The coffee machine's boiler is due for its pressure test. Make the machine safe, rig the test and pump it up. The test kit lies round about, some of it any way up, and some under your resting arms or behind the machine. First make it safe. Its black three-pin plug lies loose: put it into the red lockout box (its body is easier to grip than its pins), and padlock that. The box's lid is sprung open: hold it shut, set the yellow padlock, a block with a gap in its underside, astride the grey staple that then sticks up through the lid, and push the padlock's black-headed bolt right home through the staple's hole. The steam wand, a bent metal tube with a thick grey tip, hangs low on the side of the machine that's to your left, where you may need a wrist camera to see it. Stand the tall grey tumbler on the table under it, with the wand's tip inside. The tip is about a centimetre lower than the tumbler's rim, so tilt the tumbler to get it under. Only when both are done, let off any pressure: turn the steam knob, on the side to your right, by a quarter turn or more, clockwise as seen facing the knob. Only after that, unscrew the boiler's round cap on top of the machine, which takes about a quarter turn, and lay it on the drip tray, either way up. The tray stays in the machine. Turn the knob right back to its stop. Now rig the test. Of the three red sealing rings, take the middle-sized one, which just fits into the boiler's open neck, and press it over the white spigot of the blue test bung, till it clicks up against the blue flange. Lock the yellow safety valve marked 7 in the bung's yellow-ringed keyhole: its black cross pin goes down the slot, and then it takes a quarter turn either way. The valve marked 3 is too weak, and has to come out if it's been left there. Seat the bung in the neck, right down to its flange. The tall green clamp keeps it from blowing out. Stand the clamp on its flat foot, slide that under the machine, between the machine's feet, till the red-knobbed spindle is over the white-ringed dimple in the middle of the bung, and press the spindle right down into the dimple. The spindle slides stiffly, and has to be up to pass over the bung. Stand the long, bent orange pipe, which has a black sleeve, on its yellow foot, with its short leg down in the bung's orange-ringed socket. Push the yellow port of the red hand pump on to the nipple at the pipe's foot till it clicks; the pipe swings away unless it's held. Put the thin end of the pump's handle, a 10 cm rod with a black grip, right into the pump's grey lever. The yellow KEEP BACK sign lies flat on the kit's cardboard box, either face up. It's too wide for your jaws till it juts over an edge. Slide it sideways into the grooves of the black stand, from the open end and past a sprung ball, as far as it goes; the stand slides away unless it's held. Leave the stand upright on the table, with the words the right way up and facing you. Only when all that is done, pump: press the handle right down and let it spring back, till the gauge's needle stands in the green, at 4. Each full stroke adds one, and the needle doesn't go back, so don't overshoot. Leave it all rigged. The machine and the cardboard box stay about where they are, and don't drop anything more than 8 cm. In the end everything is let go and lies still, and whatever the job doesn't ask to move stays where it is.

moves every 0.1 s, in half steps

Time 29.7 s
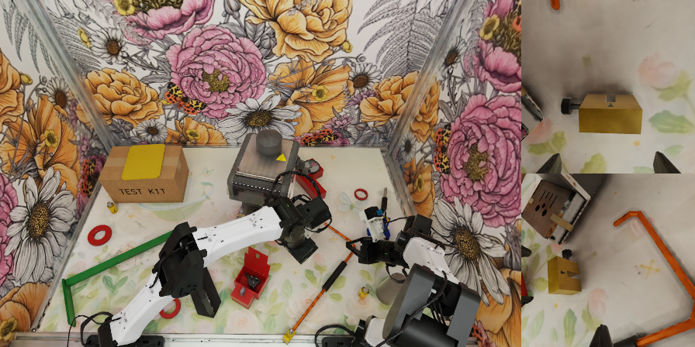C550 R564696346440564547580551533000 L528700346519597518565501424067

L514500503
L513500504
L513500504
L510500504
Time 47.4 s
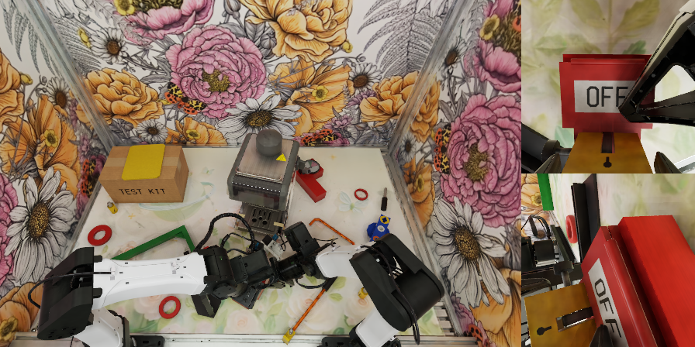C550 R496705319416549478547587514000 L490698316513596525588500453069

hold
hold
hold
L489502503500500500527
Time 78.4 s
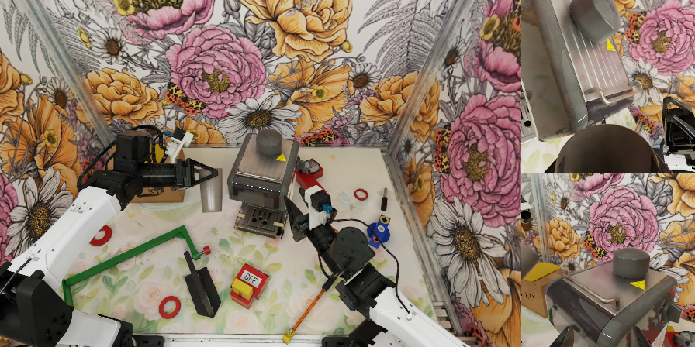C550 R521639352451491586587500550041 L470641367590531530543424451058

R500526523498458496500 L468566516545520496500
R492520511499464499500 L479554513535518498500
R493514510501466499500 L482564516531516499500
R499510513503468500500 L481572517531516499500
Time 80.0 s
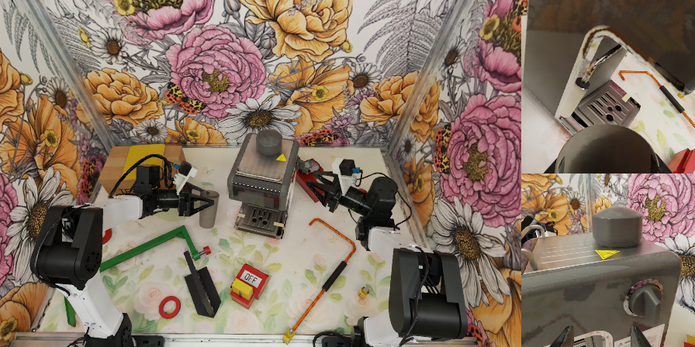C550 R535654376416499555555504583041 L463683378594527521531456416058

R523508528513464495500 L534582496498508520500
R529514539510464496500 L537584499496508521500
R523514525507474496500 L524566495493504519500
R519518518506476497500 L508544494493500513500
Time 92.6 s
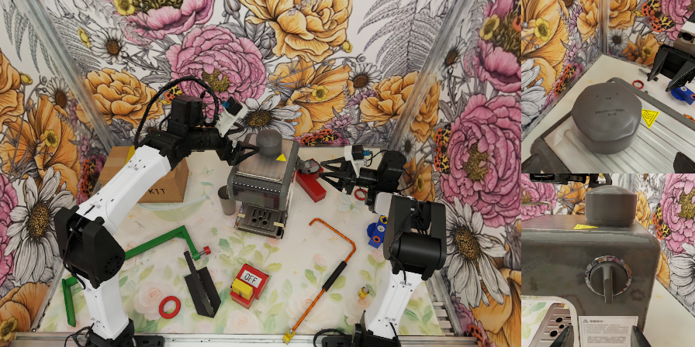C550 R544661389403499526526499597041 L494635394584537540544498410095

L500494500
L500494500
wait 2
R479498508
R461496515
R456496516
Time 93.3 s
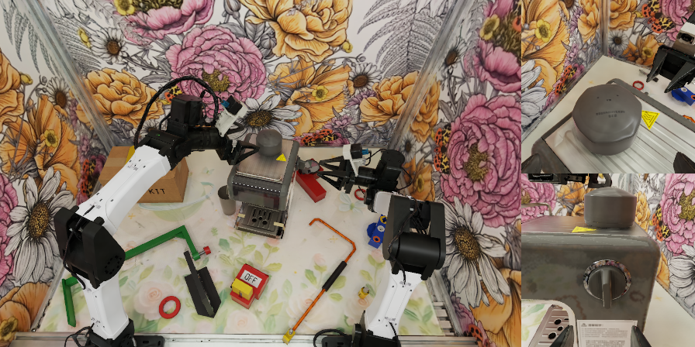C550 R542660390403499526526498597041 L494634394584537541544498410095

R452500518
R462506516
R471506516
R475508515
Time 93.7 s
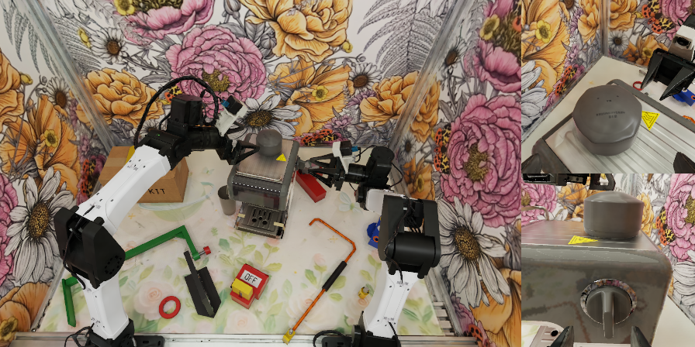C550 R536659391403499525525498597041 L494634394584536541544498410095

R478510515
R478510515
R479512513
R483514512
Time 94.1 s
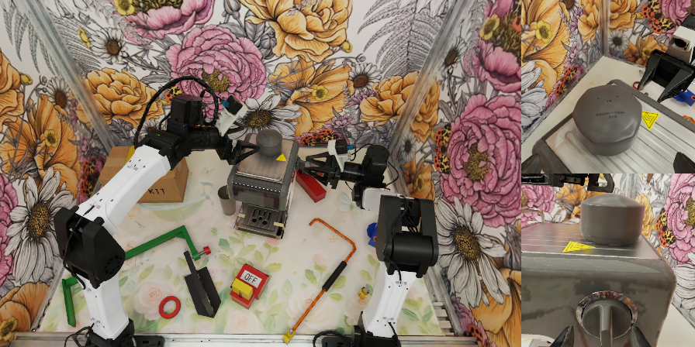C550 R533658392403499525525497597041 L494634394584536541544498410095

R486516512
R487516510
R490516510
R492518509
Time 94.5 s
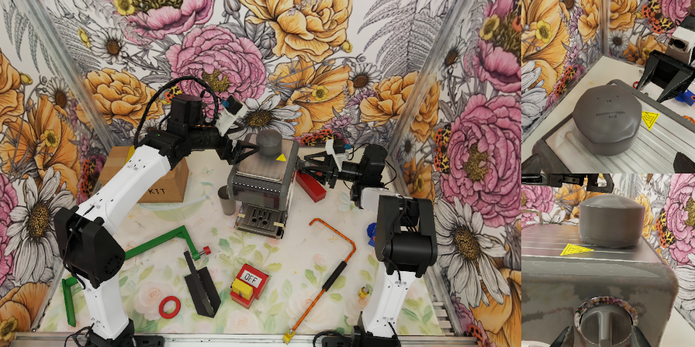C550 R532658393403499526526497597041 L494634394584536541544498410095

R493518507494502500494
R495518509494500500494
R493516507494500500488
R494514506497500500488
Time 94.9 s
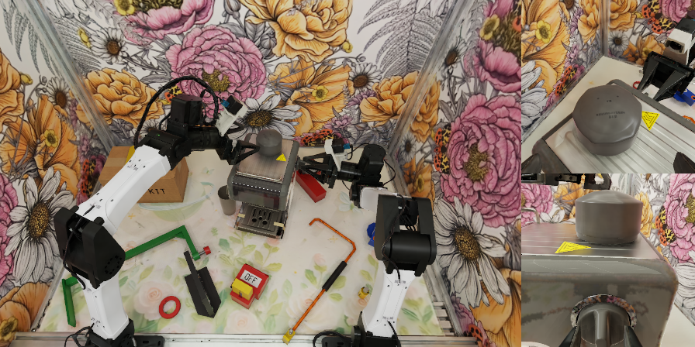C550 R531659394403500526526499597029 L494634394584536541544498410095

R497510503500500500488
R499504501500500500488
R500502500501500499488
R500500500503500500490
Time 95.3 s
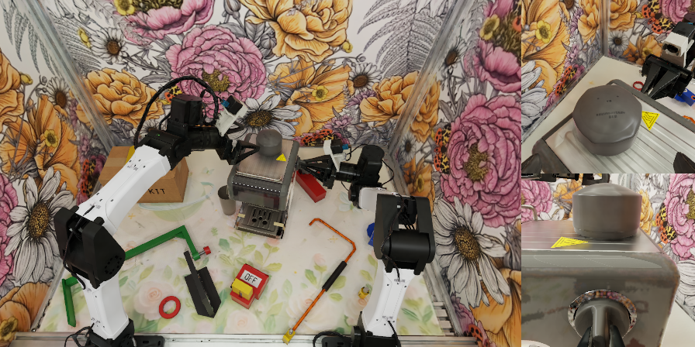C550 R531661394403500526526500597012 L494634394584536541544498410095

R500498500503500500493
R501498501500502500494
R501498501501502501495
R501498501501502501495
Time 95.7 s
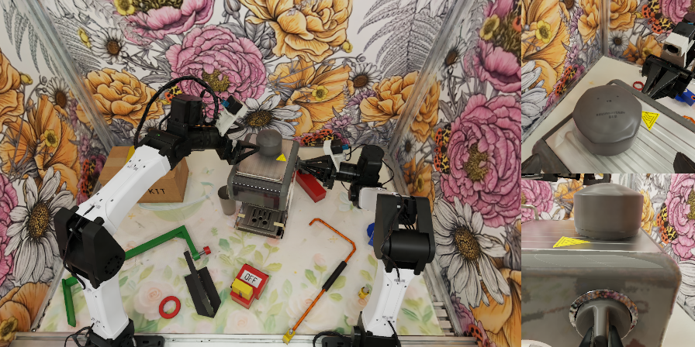C550 R531661394403500525525500597011 L494634394584536541544498410095

R500498500501502501504
hold
hold
hold
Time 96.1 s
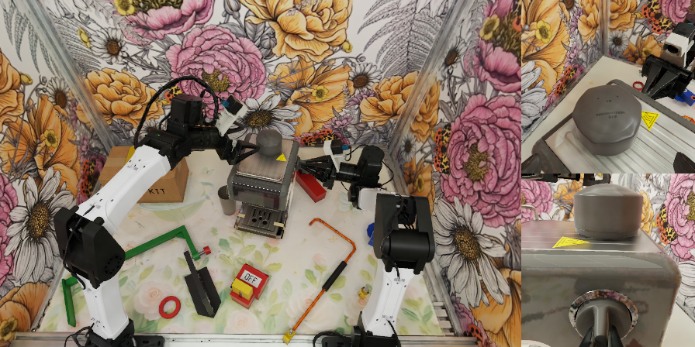C550 R531661394403499526526500597011 L494634394584536541544498410095

hold
R500498500468500508500
R500498500434500517500
R500498500406500523500
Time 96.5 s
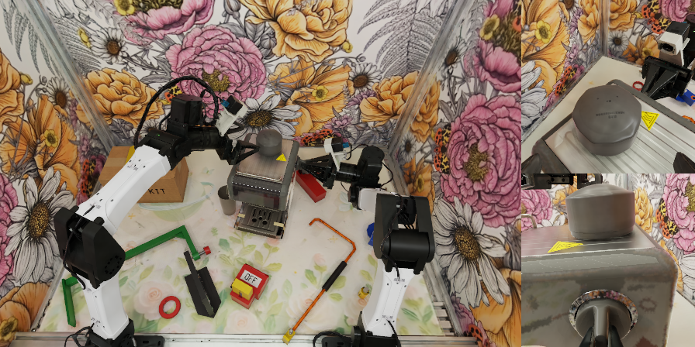C550 R531661394404499526526516595011 L494634394584536541544498410095

R500498500390500528500
R500498500382498531500
R500498500376498531500
R501498499375498532500
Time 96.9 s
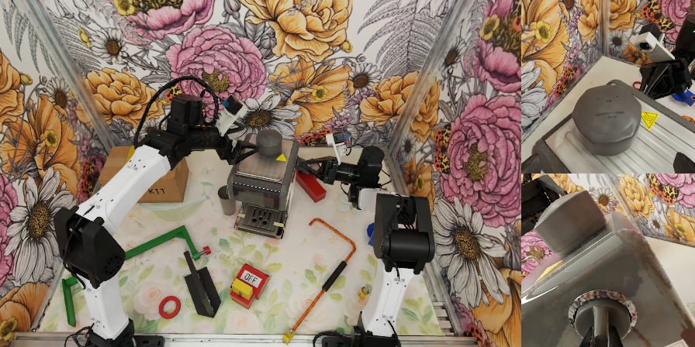C550 R531661394404500527520565574011 L494634394584536541544498410095

R500498497375498532500
R500498497373498534500
R500498497373496534500
R500496497376496534500
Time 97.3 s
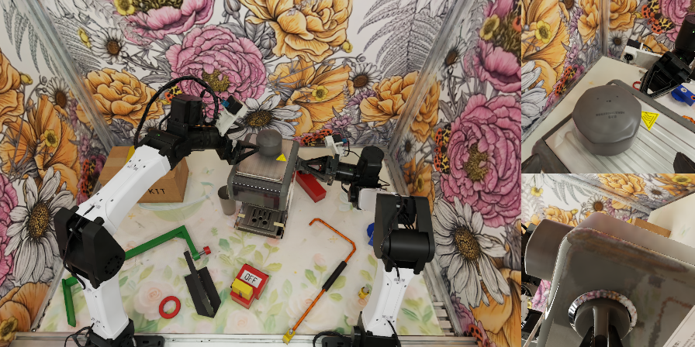C550 R531661394404500527507597523011 L494634394584536541544498410095

R498496496378496532500
R498494496414496523500
R498494496448496514500
R498494496475498506500
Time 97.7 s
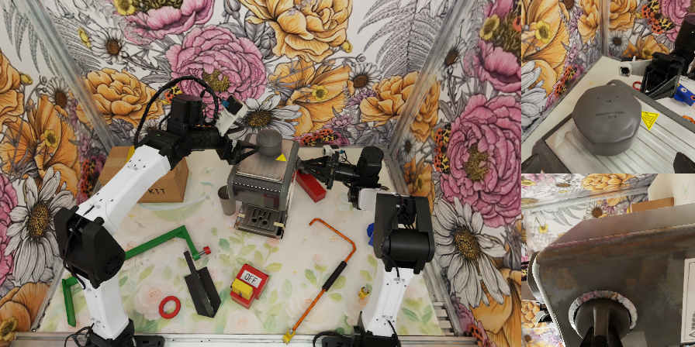C550 R531661395404500527495598481010 L494634394584536541544498410095

R498494496489498503500
R498494496
R498494496
R498494496
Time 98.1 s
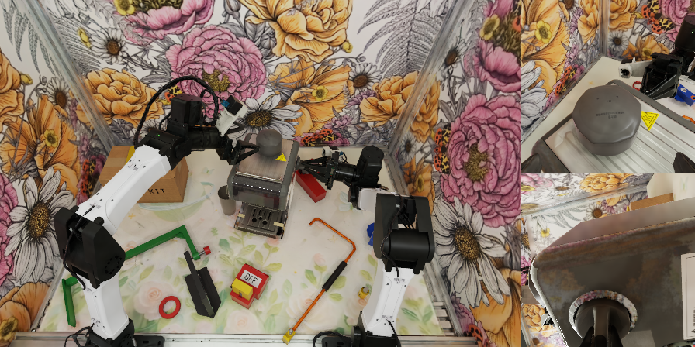C550 R531661395404500527494597477010 L494634394584536541544498410095

R498494496
R500494497
R498494496
R500494497
R500494497
R500494497
R500496497 L517510508503502500500
R500498500500500500500 L534518516
L549524524
L553534529
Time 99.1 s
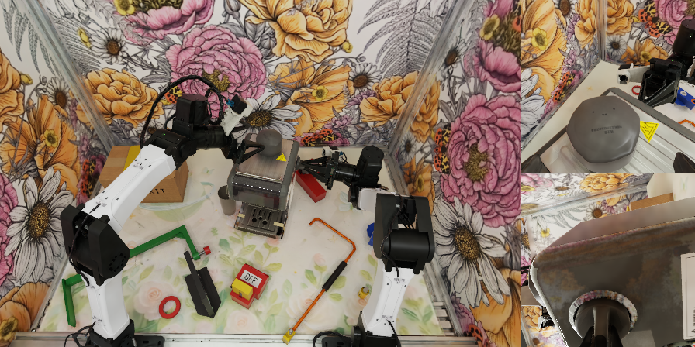C550 R531661395404500527494597477010 L497634395585534540543500409095

L543536527
L530530526
L525522524499494501500
L522518521
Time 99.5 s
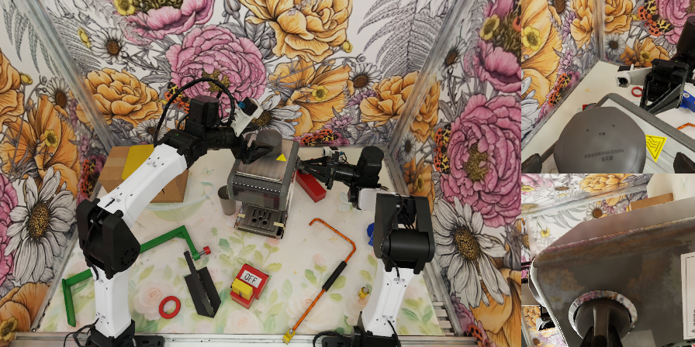C550 R531661395404500527494597477010 L504637398585535539541500409095

L520520519
L520524519
L519526521497496503500
L514524517497496503500
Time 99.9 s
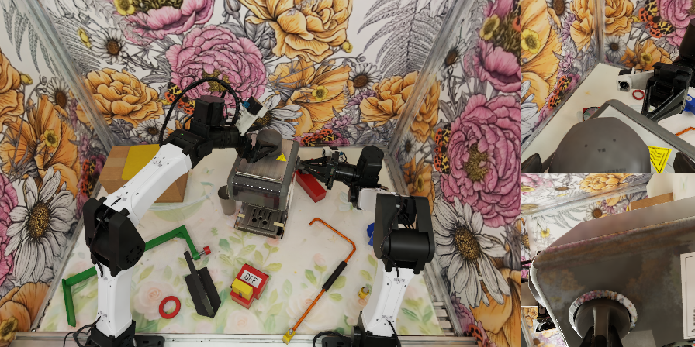C550 R531661395404500527494597477010 L506638399586534539541500409095

L513522515497494503500
L512522514497494503500
L510522513497496503500
L507522513
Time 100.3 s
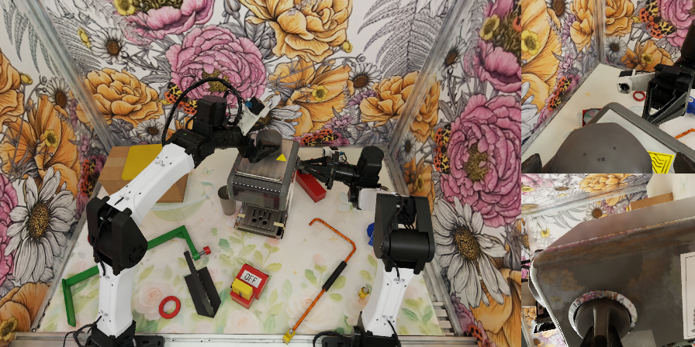C550 R531661395404500527494597477010 L508638400585534539542500409095

L505522513496496502495
L504522510497496503495
L504520510497496503490
L504520510497496503490
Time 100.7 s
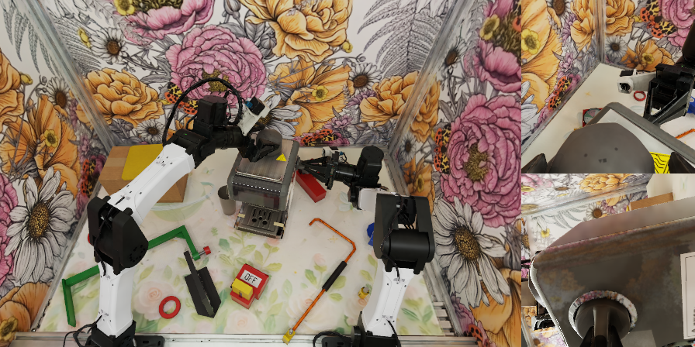C550 R531661395404500527494597477010 L508639400585535540542500409086

L503520508497496503490
L503514506499496501490
L500504503500498500490
L500500500500500500490
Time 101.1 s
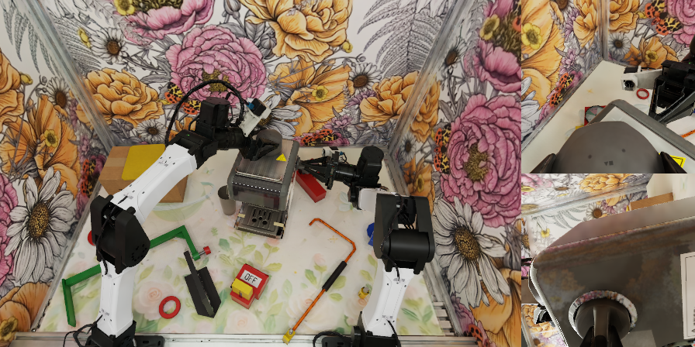C550 R531661395404500527494597477010 L508641401584536541544500410074

L501502499499500499490
L501502499499500499495
L501502499499500499495
L501502499500500500495
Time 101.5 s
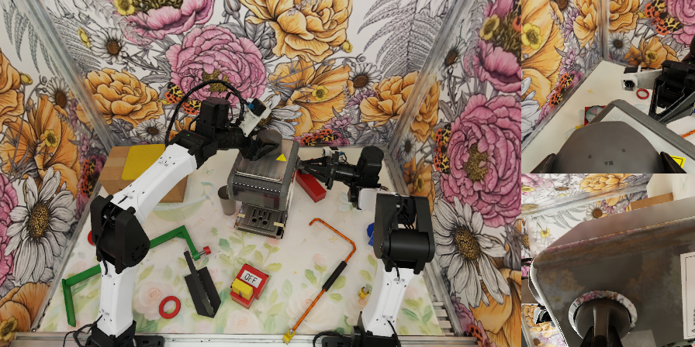C550 R531661395404500527494597477010 L508641401584536541544500410074

L500502500500500500505
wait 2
L500502500499488499500
L499502501499474499500
L499502501497462500500
L497502503496452502500
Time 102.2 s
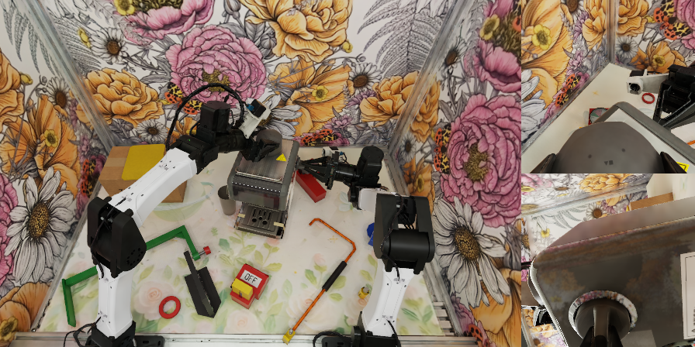C550 R531661395404500527494597477010 L508641402581534548551500414074

L497500503496448502500
L496502504494446500500
L496502504494448500500
L494502503496448499500
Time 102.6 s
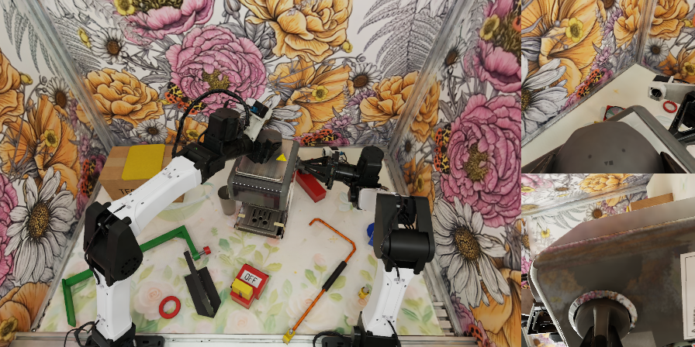C550 R531661395404500527494597477010 L508640402566535566571500429074

L493502504497448500500
L492502503497450500500
L493502502497450500500
L492502503497452500500
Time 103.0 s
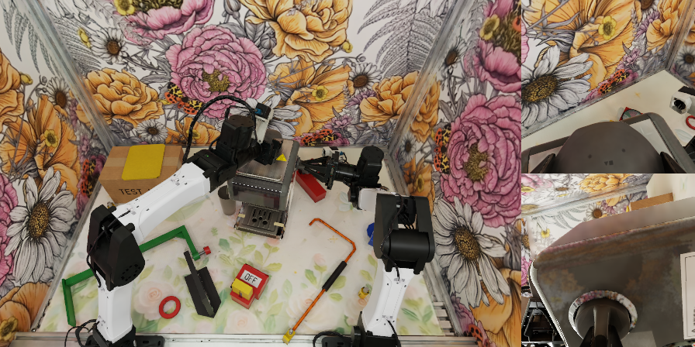C550 R531661395404501527494597476010 L508640402550535579584500446074

L492502503497452500500
L492502503497452500500
L492502503497466500500
L493502502496480502500
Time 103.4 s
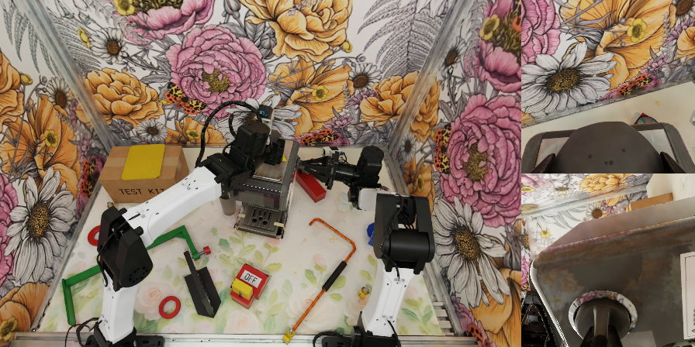C550 R531661395404501527494597476010 L507640402531534589595499467074

L496502502496490502523
L496502502497496503523
L497502500496496504515
L493500502497496506500
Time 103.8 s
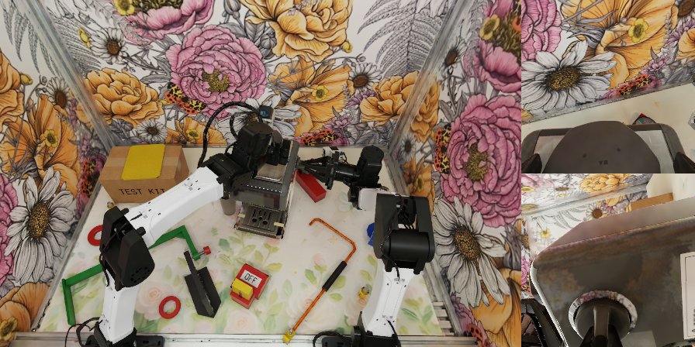C550 R531661395404501527494597476010 L508641402530534589595498469095

L492500503499496504500
L493502502
L485494480499516504500
L478484462500532503500
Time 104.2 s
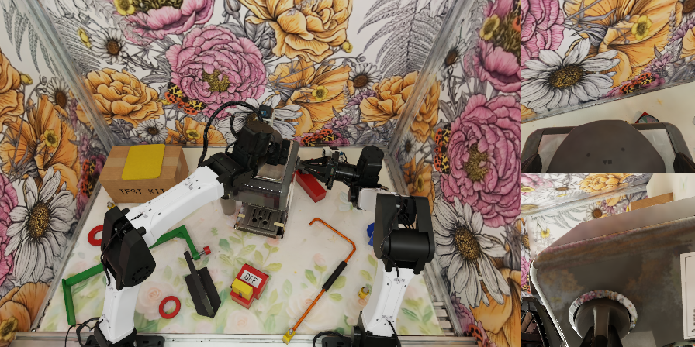C550 R531661395404501527494597476010 L507643401530537588595500468095

L474476450500546503500
L468446453507554496500
L472426468513556490500
L484436476513560490500
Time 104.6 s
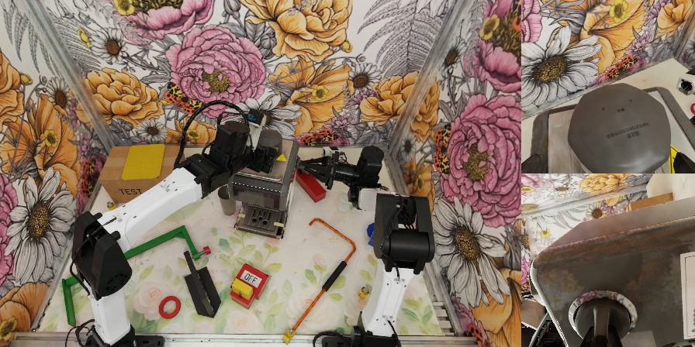C550 R531661395404501527494597476010 L501641396547540579586499449095

L500458486511564494500
L510478490510566496500
L523488497508568497500
L537492505508568497500
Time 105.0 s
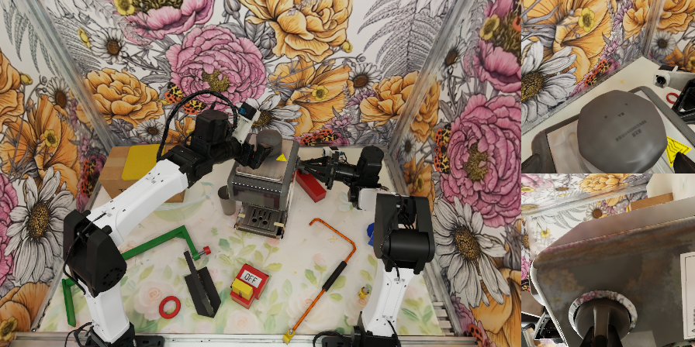C550 R531661395404501527494597476010 L500639398567538564570499428095

L548500510506562497500
L548512505504556498500
L541514498501548499500
L530506495501538499500
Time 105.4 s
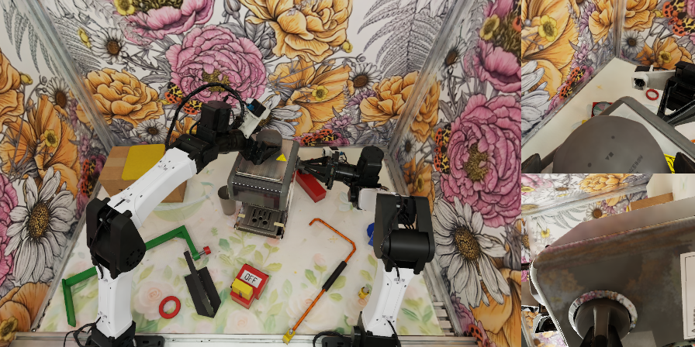C550 R531661395404501527494597476010 L508641402580537548552499414095

L515496493503528497500
L504492490503518497500
L498492490503512497495
L497492494503508497495
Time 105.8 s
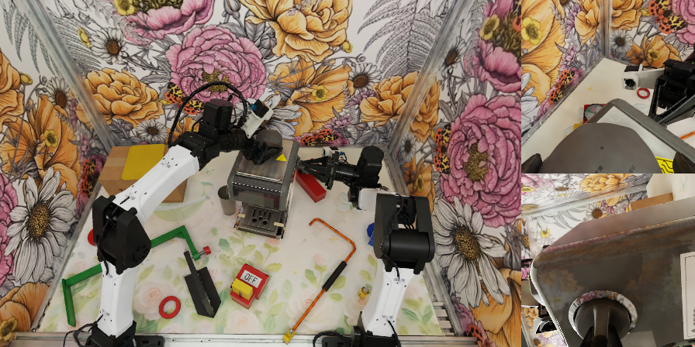C550 R531661395404501527494597476010 L509642401583537542546498411093

L496492496503508497490
L494492497503508497490
L496492499504506498490
L497494500503504500490
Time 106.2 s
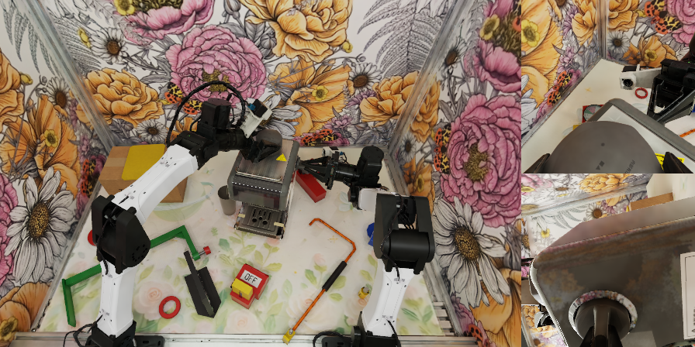C550 R531661395404501527494597476010 L509641401584536540544499410079

L501494499501502499490
L501494499501500499490
L504496496500502500490
L504496496500502500495
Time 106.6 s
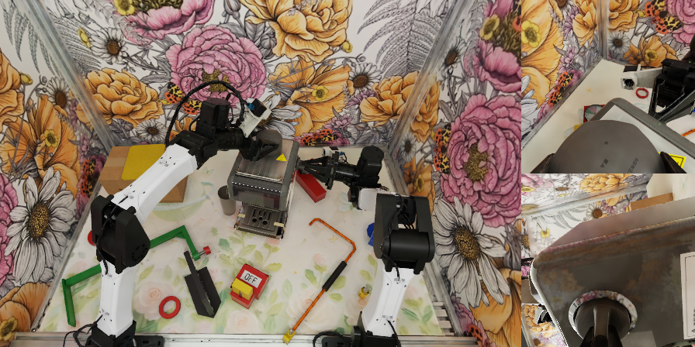C550 R531661395404501527494597476010 L508641401584536540544499410074

L504496496500502500495
L503496497501488499495
L503496500500474497505
L497498503500460497500
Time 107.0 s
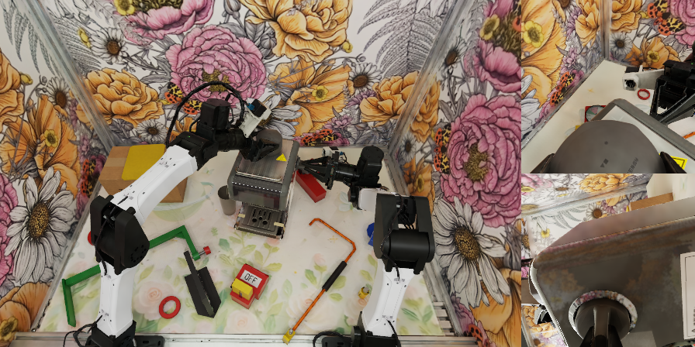C550 R531661395404501527494597476010 L508641401582536544547499412074

L497496503499452499500
L494496506499448499500
L494498506499446499500
L493498504500446497500
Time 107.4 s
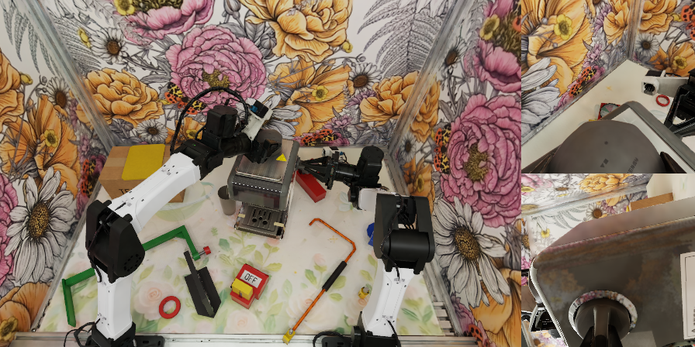C550 R531661395404501527494597476010 L508641402571537560565500424074

L493496504500444497500
L493498504500444497500
L493496504501444496500
L492498503501446496500
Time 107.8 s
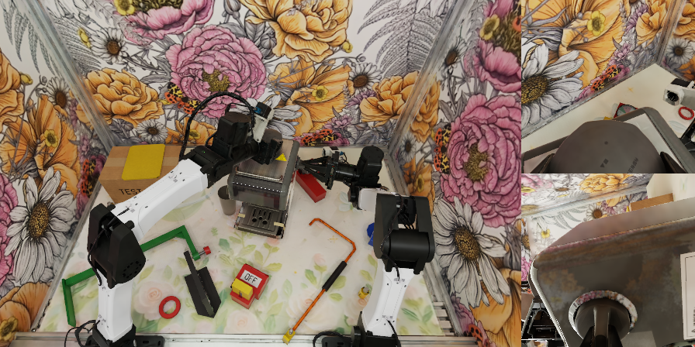C550 R531661395404501527494597476010 L508641402554537575581500442074

L492498503501446496500
L492498503501446496500
L492498503501446496500
L492496503503460497500
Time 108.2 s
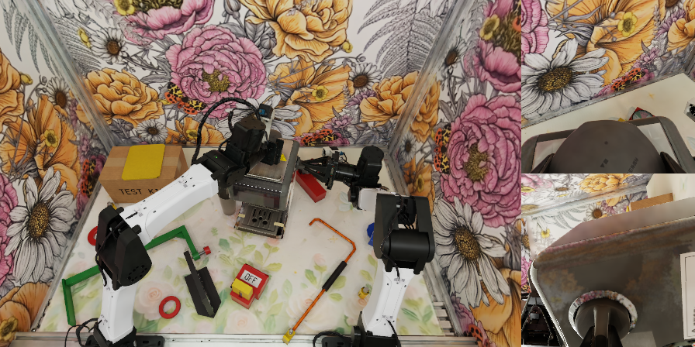C550 R531661395404501527494597476010 L507641402536537586592500462074

L493496502503472497500
L493488502503484497500
L496480502501488499500
L497474500501490499500
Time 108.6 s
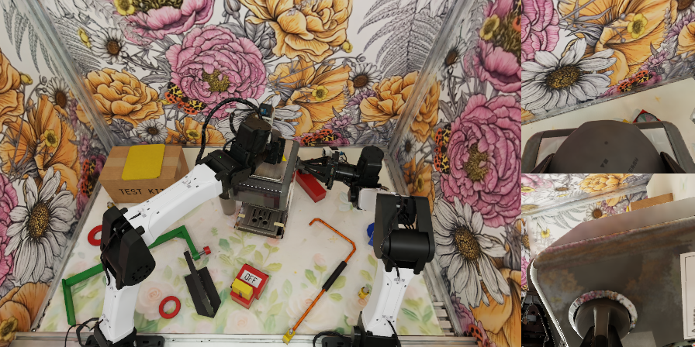C550 R531661395404501527494597476010 L507640402531537588594500467074

L496470499501492499500
L496484499501492499500
L496498502500492500500
L497506500500492500500
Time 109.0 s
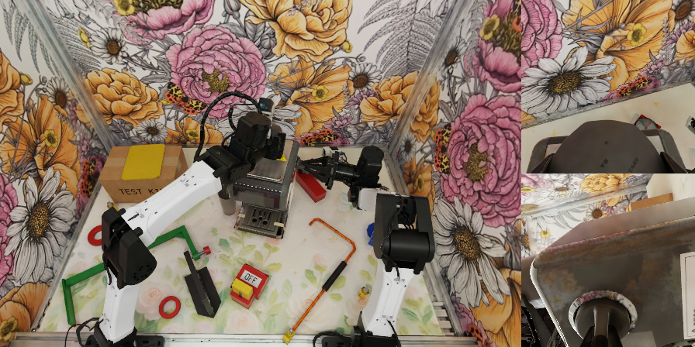C550 R531661395404501527494597476010 L507636402531536588594499467074

L497506500500494500500
L496502502500492500500
L497502500500492500500
L497502500500494500500
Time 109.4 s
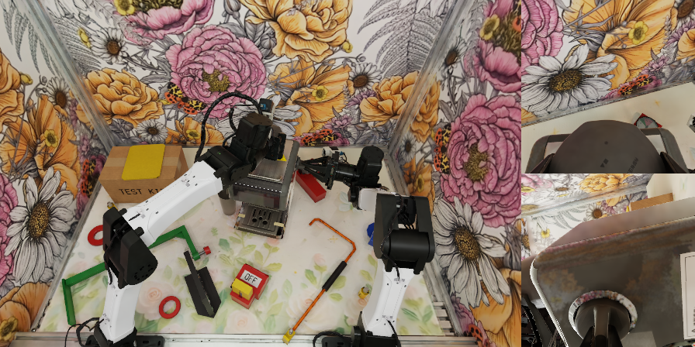C550 R531661395404501527494597476010 L507637402530536588595499468074

hold
hold
hold
L497484500
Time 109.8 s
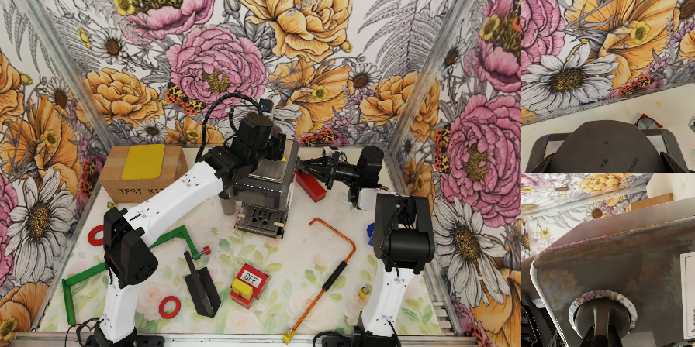C550 R531661395404501527494597476010 L507637402529536589595499469074

L497468500
L497456500
L497452500
L497458500
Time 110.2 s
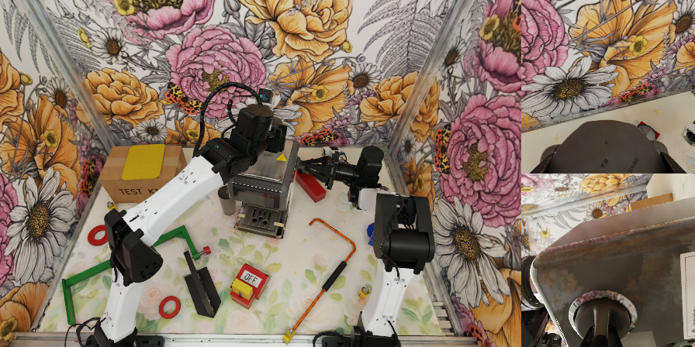C550 R531661395404501527494597476010 L507628402529534590595498470074

L497468500
L496492499494500506500
L496510499494500506500
L484510473493496504500
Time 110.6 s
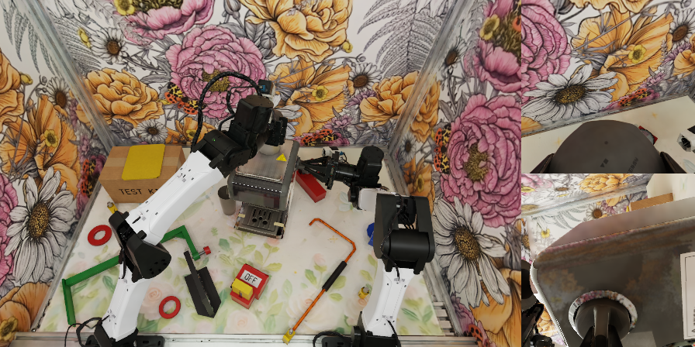C550 R531661395404501527494597476010 L507624402528534590596498470074

L472496451494492497500
L465482438494492494500
L453440425501490487500
L443416421505486480500
